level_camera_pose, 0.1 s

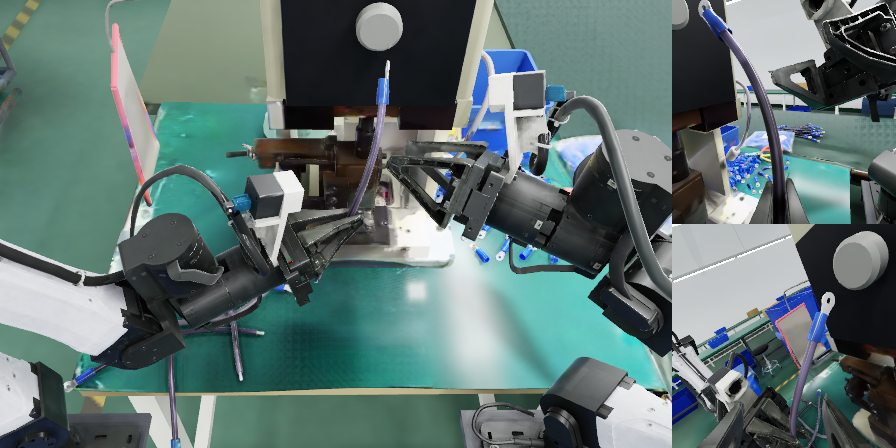R 77 360 408, -87 -9 48, 40 43 81, 55. L 22 446 408, 88 -21 42, 44 4 -90, 7. Camera 708, 1 74 67, 100 -2 0
R519590352413491548540543581055 L505612352588479542544504410007

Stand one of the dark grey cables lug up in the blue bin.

R518590356413492548536556575054 L505612352588479542544504410000
